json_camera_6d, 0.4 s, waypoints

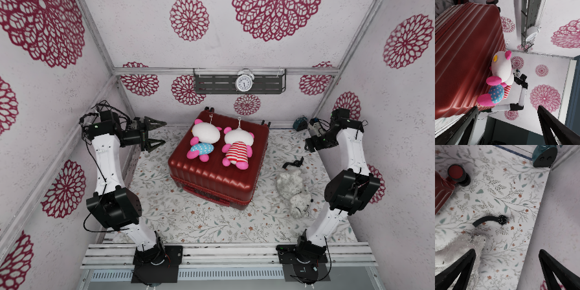R 476 4 881, 0 27 96, 96 -28 8, 92. L -218 -45 718, 85 -15 50, 22 -77 -60, 89. Camera 894, 0 -63 -77
{"right": {"position": [0.476, 0.004, 0.881], "rotation": [-0.286, -0.922, 0.262, 0.958, -0.275, 0.077], "gripper": 0.092}, "left": {"position": [-0.218, -0.045, 0.718], "rotation": [-0.476, -0.623, 0.620, 0.215, -0.767, -0.605], "gripper": 0.089}}

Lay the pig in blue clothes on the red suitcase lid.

{"right": {"position": [0.476, 0.004, 0.881], "rotation": [-0.287, -0.922, 0.262, 0.958, -0.276, 0.077], "gripper": 0.092}, "left": {"position": [-0.222, -0.044, 0.722], "rotation": [-0.489, -0.625, 0.609, 0.231, -0.765, -0.601], "gripper": 0.089}}
